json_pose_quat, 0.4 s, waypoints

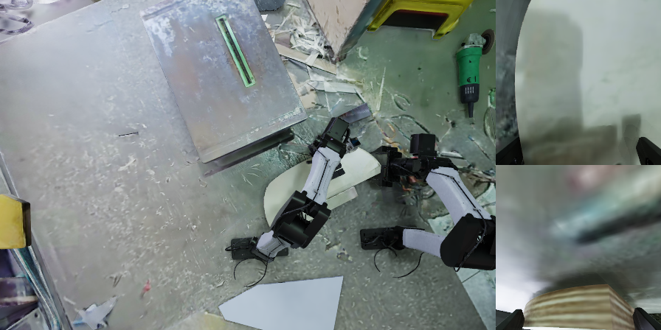R 255 -191 25, 13 45 -88, -98 16 -6, 90. L 277 -26 38, -15 -29 -94, -92 -32 24, 95. Camera 192 263 1072, 10 -1 -100, -7 -100 0
{"right": {"position": [0.255, -0.191, 0.025], "rotation": [0.204, -0.633, 0.735, 0.133], "gripper": 0.090}, "left": {"position": [0.277, -0.026, 0.038], "rotation": [0.165, 0.812, -0.560, 0.024], "gripper": 0.095}}

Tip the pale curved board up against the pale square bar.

{"right": {"position": [0.267, -0.181, 0.055], "rotation": [0.303, -0.646, 0.693, 0.098], "gripper": 0.083}, "left": {"position": [0.265, -0.033, 0.082], "rotation": [0.206, 0.808, -0.551, 0.033]}}
